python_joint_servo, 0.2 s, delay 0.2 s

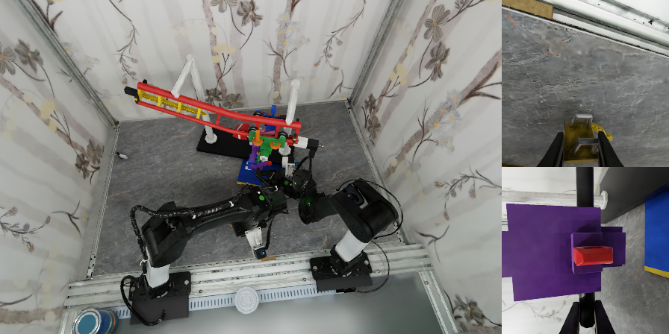R joints 27 94 22 63 -23 84, 322 -67 129, 63 76 -17, -7 -16 -98, 14. L joints -68 111 86 -72 -5 96, 142 3 79, 4 17 -98, -25 95 16, 31. Camera -129 -4 961, 50 -3 -86, -10 -99 -2
right.servo_j([0.466, 1.641, 0.388, 1.098, -0.409, 1.459])
right.gripper.move(0.014)
left.servo_j([-1.193, 1.942, 1.506, -1.265, -0.082, 1.677])
left.gripper.move(0.031)

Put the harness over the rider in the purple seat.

right.gripper.move(0.000)
left.servo_j([-1.145, 1.851, 1.444, -1.179, -0.074, 1.567])
left.gripper.move(0.009)
